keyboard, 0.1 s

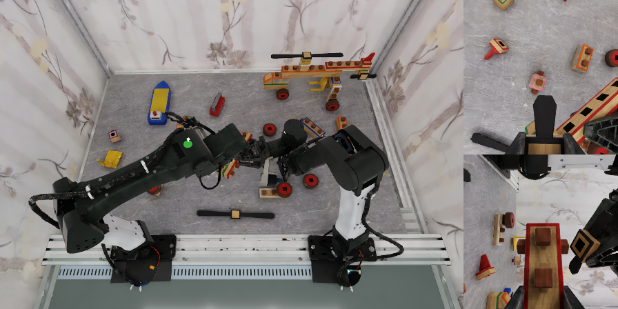R 2 732 368, -96 1 -29, 0 -100 -3, 31. L -68 673 346, 1 86 51, 89 -24 39, 30. Camera 879, -2 88 47, 100 2 0

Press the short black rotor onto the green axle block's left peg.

R> f1 x31 L> d1 f3 s1 x30
